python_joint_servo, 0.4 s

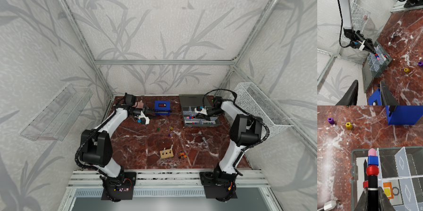R joints -9 117 91 -63 -43 -95, 401 -251 102, 12 68 -72, 99 -9 8, 14. L joints -10 97 75 -36 76 120, 331 80 244, -4 -98 -21, -47 20 -86, 32. Camera -45 55 798, 63 1 -77, 0 -100 -1
right.servo_j([-0.158, 2.041, 1.586, -1.104, -0.755, -1.662])
right.gripper.move(0.014)
left.servo_j([-0.171, 1.692, 1.309, -0.634, 1.328, 2.090])
left.gripper.move(0.032)

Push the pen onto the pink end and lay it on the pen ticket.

right.servo_j([-0.156, 2.067, 1.602, -1.166, -0.749, -1.662])
right.gripper.move(0.000)
left.servo_j([-0.171, 1.692, 1.309, -0.632, 1.328, 2.090])
left.gripper.move(0.033)
